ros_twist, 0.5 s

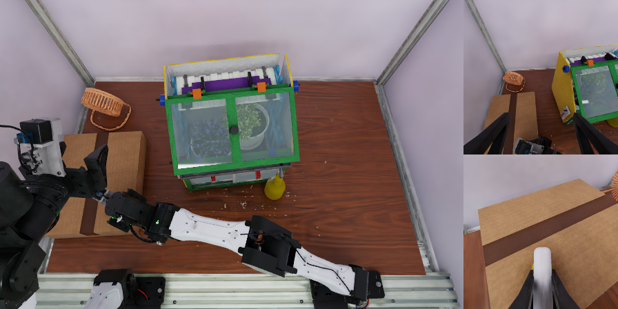R 224 352 99, 36 76 -54, 90 -43 0, 19. L 244 290 411, 91 -9 -40, -10 -99 -1, 79. Camera 9 11 875, 42 0 -91, -2 -100 -1

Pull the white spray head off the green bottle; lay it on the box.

right_twist: {linear: {x: 0.000, y: 0.001, z: -0.015}, angular: {x: 0.00, y: 0.00, z: 0.00}}
right_gripper: {position: 0.000}
left_twist: {linear: {x: 0.000, y: 0.000, z: 0.000}, angular: {x: 0.00, y: 0.00, z: 0.00}}
left_gripper: {position: 0.080}
